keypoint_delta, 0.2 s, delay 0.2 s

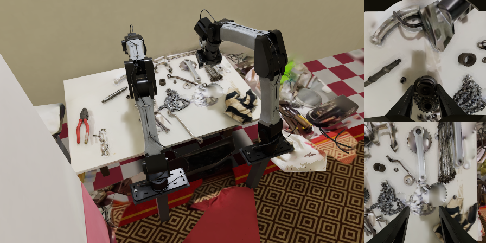R 109 708 965, -10 93 34, 96 0 26, 56. L -204 782 949, -4 97 22, 98 -1 22, 45. Camera 856, 0 75 66, 100 0 0

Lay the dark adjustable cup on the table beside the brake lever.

R500500500504500501496500499 L500531521456502486543501506
